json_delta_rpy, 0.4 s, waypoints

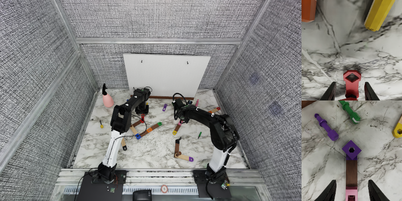R 397 -199 64, 44 -29 -85, -55 -83 0, 50. L 432 125 29, -3 1 -100, -1 -100 -1, 44. Camera -124 59 886, 64 0 -77, 0 -100 0

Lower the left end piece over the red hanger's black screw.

{"right": {"position": {"x": 0.2, "y": 0.0, "z": -0.1}, "rotation": {"roll": 0.0, "pitch": -0.1, "yaw": 0.0}}, "left": {"position": {"x": 4.3, "y": -2.5, "z": -13.0}, "rotation": {"roll": -0.5, "pitch": -1.7, "yaw": 0.0}, "grip": 0.48}}
